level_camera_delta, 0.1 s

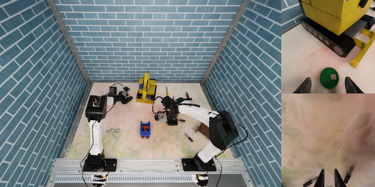R 212 789 380, 0 100 0, 3 0 100, 18. L -96 843 663, 71 49 50, 57 0 -82, 57. Camera 874, 1 77 64, 100 -1 0

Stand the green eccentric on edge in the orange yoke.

R499500501500500500501 L506507506500493500499
